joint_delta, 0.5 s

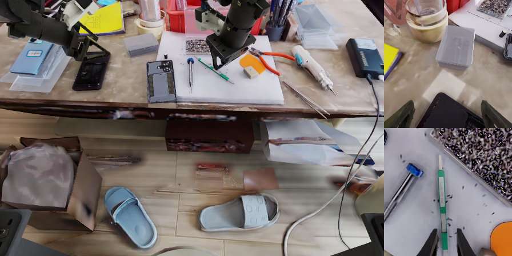R joints 41 133 111 -51 2 1, 398 -63 48, 25 17 -95, 64 -77 3, 24. L joints -3 119 72 -6 39 39, 476 267 46, 44 -65 -62, -83 -56 1, 85. Camera -86 4 417, 60 1 -80, 1 -100 0

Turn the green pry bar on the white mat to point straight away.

R499471504504480486501 L488552574491578542501
